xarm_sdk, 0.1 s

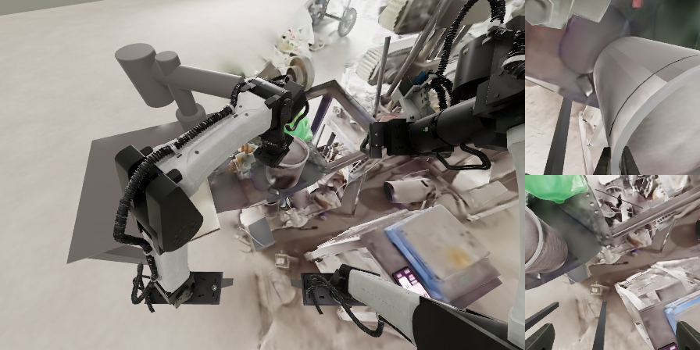R 279 -277 305, 48 -2 -88, -1 -100 3, 94. L 340 -40 168, 16 -13 -98, 77 -60 21, 8. Camera 25 0 599, 52 0 -86, 1 -100 0
right.set_servo_cartesian([279.0, -277.4, 305.3, 178.4, -28.6, 0.5])
right.set_gripper_position(850)
left.set_servo_cartesian([339.7, -40.4, 167.7, 167.9, 0.2, 52.1])
left.set_gripper_position(73)

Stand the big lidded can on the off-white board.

right.set_servo_cartesian([279.0, -277.3, 305.3, 178.4, -28.6, 0.5])
left.set_servo_cartesian([339.8, -40.4, 189.3, 165.7, 0.5, 52.1])
left.set_gripper_position(0)
